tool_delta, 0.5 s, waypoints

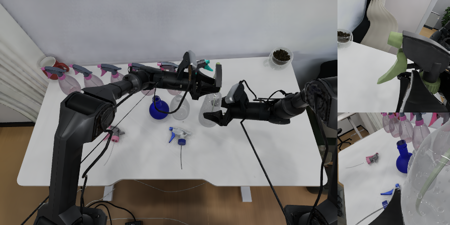R 85 688 371, -86 40 31, 45 32 83, 67. L 93 589 402, 97 24 -4, 4 -34 -94, 27. Camera 850, -8 88 47, 100 10 0

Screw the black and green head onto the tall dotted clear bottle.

R498499500501500501459 L495503499499499499473
